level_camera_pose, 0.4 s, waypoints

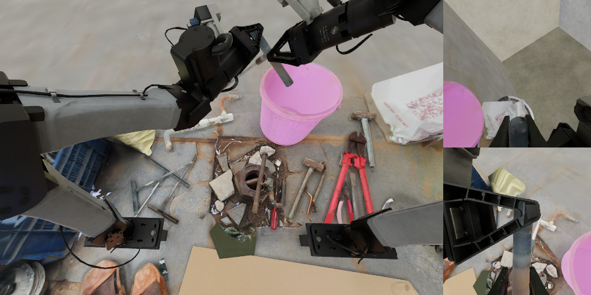R 108 253 369, -66 64 39, 61 16 77, 24. L 68 230 415, 61 -14 78, 32 -86 -40, 19. Camera 863, -4 88 47, 100 4 0
R527563342434564539561516577024 L517558354561486578532414460019

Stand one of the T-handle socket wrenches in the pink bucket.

R527567342436567537563518576000 L516554353561483578531415457044
